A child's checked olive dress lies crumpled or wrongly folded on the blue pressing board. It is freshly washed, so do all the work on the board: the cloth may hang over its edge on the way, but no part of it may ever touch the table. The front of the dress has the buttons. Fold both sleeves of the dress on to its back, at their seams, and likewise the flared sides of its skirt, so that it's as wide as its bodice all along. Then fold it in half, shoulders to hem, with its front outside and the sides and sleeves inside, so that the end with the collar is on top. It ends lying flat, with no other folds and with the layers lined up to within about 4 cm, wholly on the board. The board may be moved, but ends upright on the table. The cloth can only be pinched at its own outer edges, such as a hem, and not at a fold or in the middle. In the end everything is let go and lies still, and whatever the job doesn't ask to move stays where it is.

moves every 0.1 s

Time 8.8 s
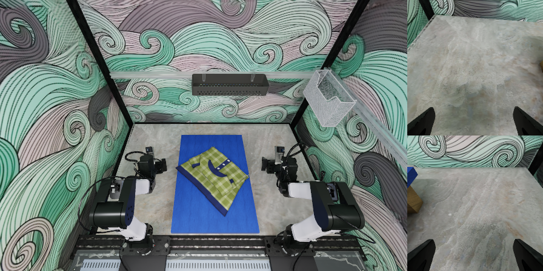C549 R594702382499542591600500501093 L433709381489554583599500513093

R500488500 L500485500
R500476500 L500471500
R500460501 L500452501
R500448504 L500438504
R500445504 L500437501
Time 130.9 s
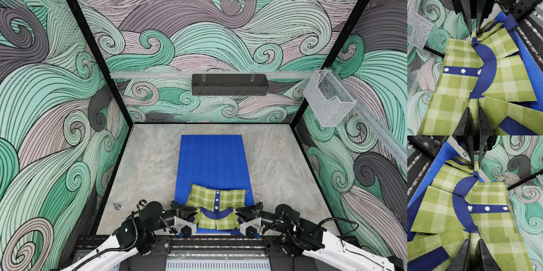C549 R535687308411530535499423564011 L495687309589531534497577436011

R499493501 L501494501
R500497500 L501495501
L501495501
L500496501
L500497501
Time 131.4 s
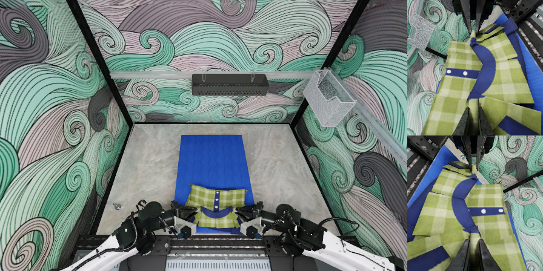C549 R535686308411528535500423564011 L495686309590529534498578437011

L500498501
L500498501
hold
hold
hold
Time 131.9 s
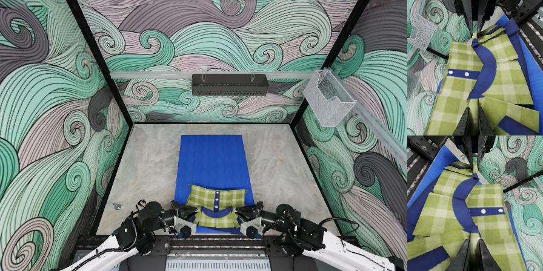C549 R535686307411528535500423564011 L495685309590528534499578437011

hold
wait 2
R500492503495504500490 L500492502494496500490
R500482505489508501490 L500482504489491500490
R500473507484512502490 L500474506483487499490
R500472508481515501490 L499474508480484499490
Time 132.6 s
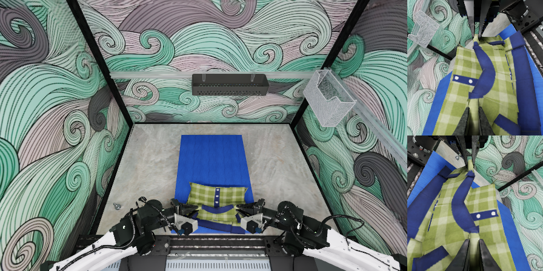C549 R535678309412529538507429571011 L496677309589530535504571430011

R501472511478515501490 L496473514477481500490
R503469514477516500490 L495471516476481500490
R503463519480512501490 L495463521479485500490
R503458522483507501490 L494459522482491500490
R502455525488500501490 L494456526487498500490
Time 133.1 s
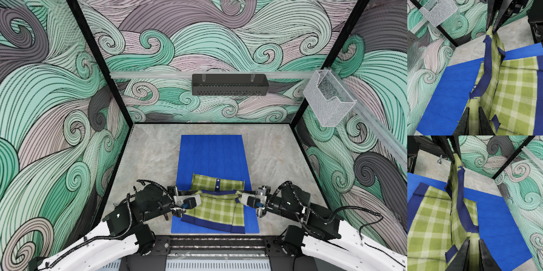C549 R536658317419535547524447581011 L495657318582535546523554419011

R498454522491492500490 L497456522491506500490
R495455520495487500490 L501457519495512501490
R492456520498484499490 L503458518498516501490
R491460524500484499490 L504460522499516501490
R491462529501485498490 L503463526500514501490
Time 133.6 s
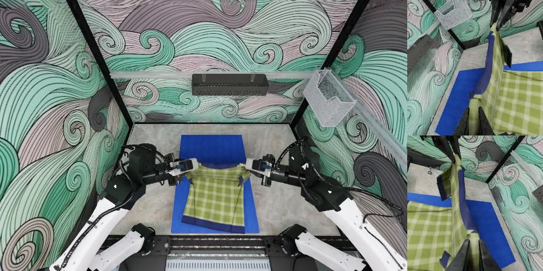C549 R537636333417535543523451584011 L494636335583535543522550416011

R492477531500487498490 L503477527499513502490
R493490532499489498490 L502490527498511501490
R494502531497490498490 L501500527497509501490
R495508531497491499490 L501507527496508501490
R494512533497492500490 L501511529496507500490
